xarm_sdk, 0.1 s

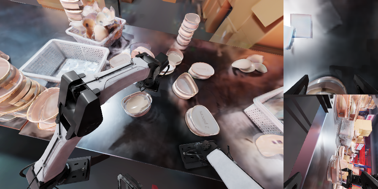R -42 54 67, 82 50 -28, 23 16 96, 93. L 358 -96 62, 24 -12 -96, -40 -92 1, 74. Camera 59 10 530, 47 -12 -87, -12 -99 7
right.set_servo_cartesian([-42.1, 54.4, 67.0, 106.3, 1.1, 121.7])
right.set_gripper_position(838)
left.set_servo_cartesian([357.9, -96.0, 62.3, 179.2, -15.8, -23.4])
left.set_gripper_position(661)

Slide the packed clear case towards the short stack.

right.set_servo_cartesian([-42.2, 54.5, 66.8, 106.3, 1.0, 121.7])
right.set_gripper_position(850)
left.set_servo_cartesian([354.6, -85.8, 52.4, 180.6, -14.7, -23.8])
